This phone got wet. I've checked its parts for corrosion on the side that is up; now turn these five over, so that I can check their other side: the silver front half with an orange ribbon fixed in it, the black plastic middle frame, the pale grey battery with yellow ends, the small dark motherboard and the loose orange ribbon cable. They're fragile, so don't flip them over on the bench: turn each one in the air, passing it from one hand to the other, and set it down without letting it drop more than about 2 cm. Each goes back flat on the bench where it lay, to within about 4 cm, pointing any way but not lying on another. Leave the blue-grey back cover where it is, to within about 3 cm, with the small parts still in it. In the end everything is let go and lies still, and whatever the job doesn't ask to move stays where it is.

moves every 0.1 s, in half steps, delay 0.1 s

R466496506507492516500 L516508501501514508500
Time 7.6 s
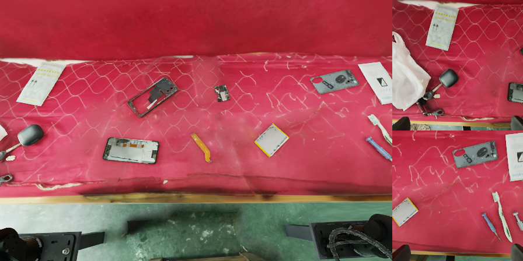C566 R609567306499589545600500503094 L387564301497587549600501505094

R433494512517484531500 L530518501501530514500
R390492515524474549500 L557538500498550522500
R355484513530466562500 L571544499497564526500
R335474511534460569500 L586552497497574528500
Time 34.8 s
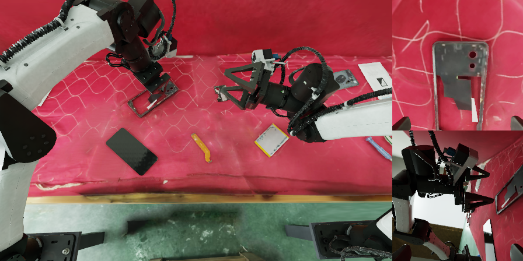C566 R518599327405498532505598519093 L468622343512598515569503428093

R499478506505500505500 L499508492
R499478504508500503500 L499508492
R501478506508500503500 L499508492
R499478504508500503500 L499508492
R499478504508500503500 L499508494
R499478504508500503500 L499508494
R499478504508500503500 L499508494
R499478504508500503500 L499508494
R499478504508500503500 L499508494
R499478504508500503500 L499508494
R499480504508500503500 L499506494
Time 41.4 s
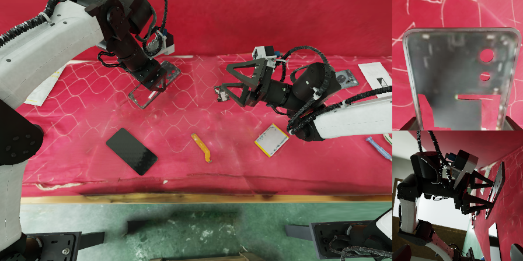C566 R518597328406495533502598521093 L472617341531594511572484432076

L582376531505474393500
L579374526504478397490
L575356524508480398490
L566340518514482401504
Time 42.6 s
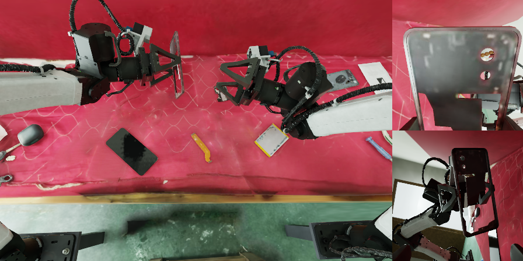C566 R514598330406495533502598521093 L488602343593520530529409471076

R466546506490506490500 L522422492502482431490
R477542506492506490500 L516430493502484443490
R481540505491504492500 L509428496503484452504
R490518498499502496500 L507444497503490472500
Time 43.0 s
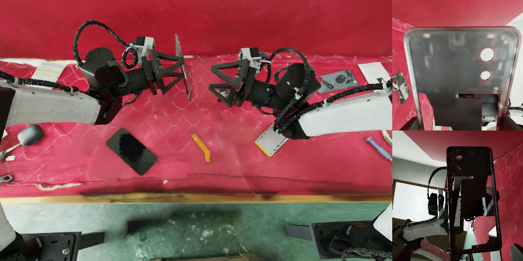C566 R509599329406495533502598520093 L492602340594500534507402479076

R495498493504500501500 L505468497502496488490
R497498491 L504474501503498494490
R497498491 L502474500505496495504
R496500491 L502474502505496495500
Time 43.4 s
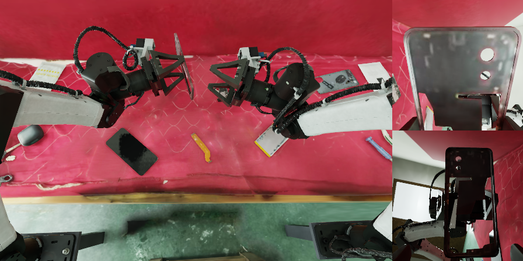C566 R509599330406495532502598520093 L493601340593496536503402481076

R496502491 L502474502505496495490
R496504491 L502474502505496495490
R496504491 L504474501505496495504
R497504491 L504474501505496495500
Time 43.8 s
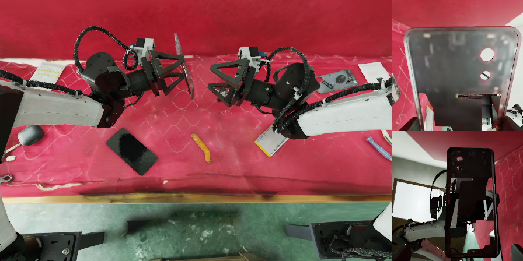C566 R509599330406494532501598521093 L493601340593496536503402481076

R496504491 L502474502505496495490
R496504491 L502474500505496495490
R497504491 L502474500505496495504
R497504491 L502474500507496495500
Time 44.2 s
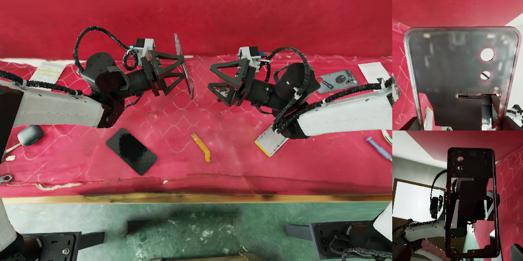C566 R509599330406494532501598521093 L493601340593496536503402482076

R496504491 L502474500507496495490
R496504491 L504474501507496495490
R487522481494506497500 L521480485505504497504
R479540472487510494500 L538488470502510498500
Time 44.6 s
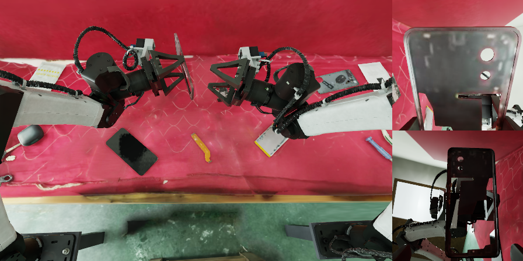C566 R509599330406494532501598521093 L493601340593496535502402482076

R472546463487510494500 L545486463502512498490
R474546461487510494500 L545486465502510498490
R483538471489508494500 L536484472502508498504
R489530480491508494500 L526484480505506497500
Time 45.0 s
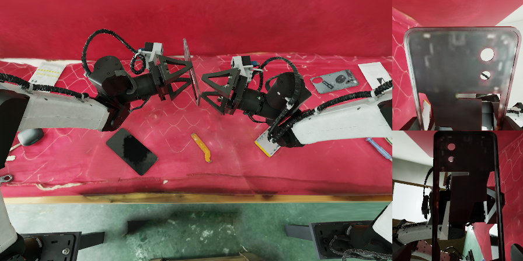C566 R504602324406497533503598518093 L498601335595496531502402482076

R493526484493508495500 L519482487505504497490
R495526485493506495500 L516482489505502497490
R496516489496504497500 L511480494505502497504
R497506493498502500500 L507480497505500497500
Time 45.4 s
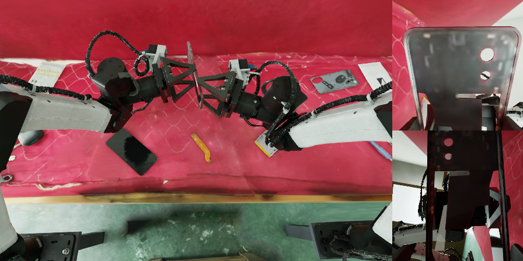C566 R502602323406497534503598517093 L500602333596497529502402483076

R499506496 L506480499505500497490
R499506496 L506480499505500497490
R499506496 L506480499505500497504
R499508496 L506480499505500497500
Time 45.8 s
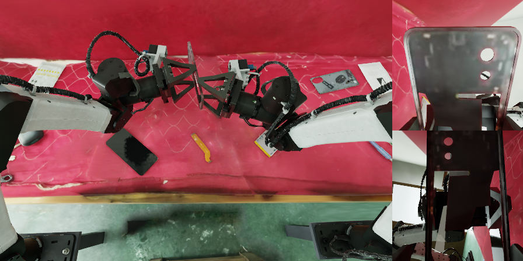C566 R502602323406497534503598517093 L500602333596497529502402483076

R499506496 L506480499505500497490
R499506496 L506480499505500497490
R499506496 L506480499505500497504
R499506496 L504480499
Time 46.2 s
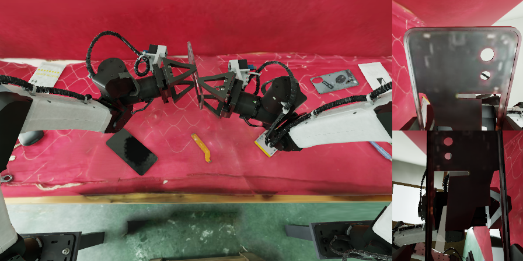C566 R502602323406497534503598517093 L500602333596497529502402483076

R499506496 L504480501505500497490
R499506496 L499482504505498497490
R501506496 L499482506505498497504
R502508498 L499482506
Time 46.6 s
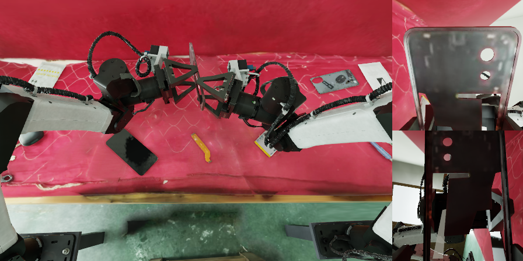C566 R501602323406497535503599517093 L501602332596497528502402483076

R502508498 L499482506505498497490
R502508498 L499482506
R503508496 L499482506505498497504
R503508496 L497484504
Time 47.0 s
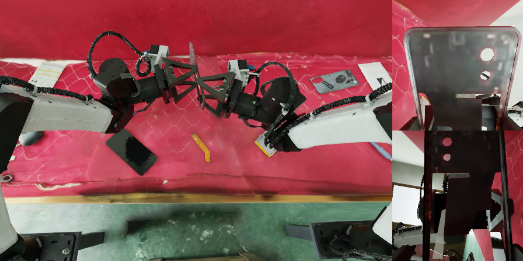C566 R501602323407497535503598517093 L501601333596496528502402482076

R503508496 L497488504502498498490
R503508496 L498490502
R503508496 L498490502502500498504
R503508496 L498490502
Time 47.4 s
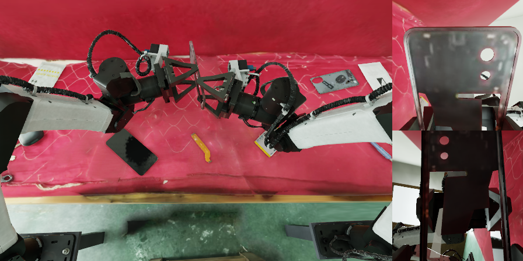C566 R502602323407497535503599517093 L501601333596496528501402482076

R500506498 L498490502502500498490
L498490502
L498490502502498498504
L498490502
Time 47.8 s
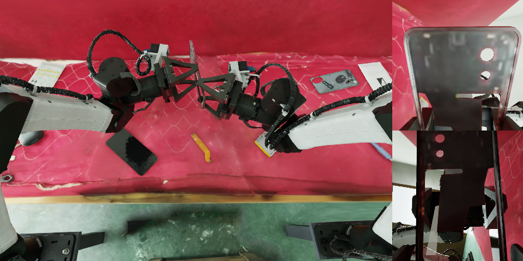C566 R502603322407498535504599516093 L501601333596496528501402482076

L498492502502498498490
L498492500
L498492500502500498504
R500512502498500498495 L498492500
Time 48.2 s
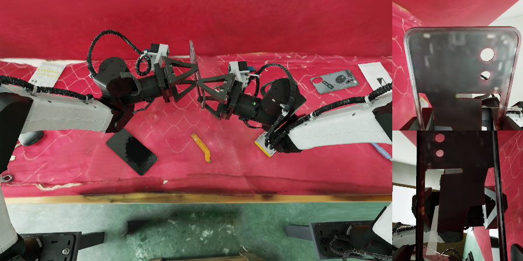C566 R502603322406498535504599516093 L501601333596496528501402482076

R502522502496500497495 L498492500502500498490
R502522502496500497490 L498492502
R502522502496500497490 L498492502502500498504
R502522502496500497490 L498492502
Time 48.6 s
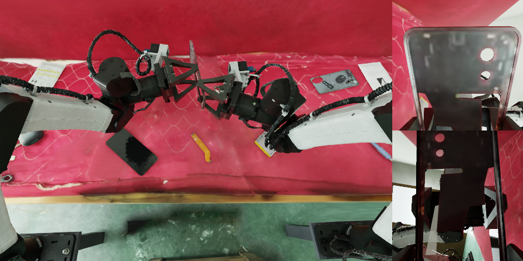C566 R502603322406497535504599516083 L501601333596496528501402482076

R502522502496500497490 L498492502502498498490
R502508500498500498491 L498492502
R502498500500500500492 L498492500502498498504
R502500500500500500495 L498492500
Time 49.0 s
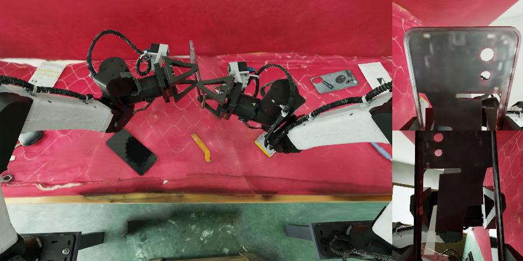C566 R502603322406497535503599517077 L501601333596496528501402482076

R502500500500500500495 L498492500502500498490
R502500500500500500505 L498492500
L498492500502500498504
L498492500
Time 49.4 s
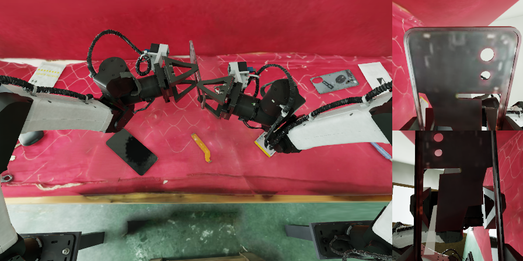C566 R502603322406497535503599517077 L501601333596496528501402482076

L498492500502500498490
L498492502
L498492500502500498504
L498492500
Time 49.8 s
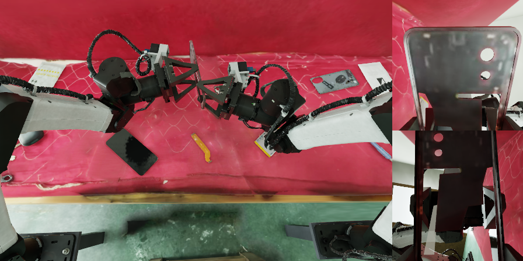C566 R502603322406497535503599517077 L501601333596496528501402482076

L498492500502498498490
L498492500
L498492500502500498504
L498492500
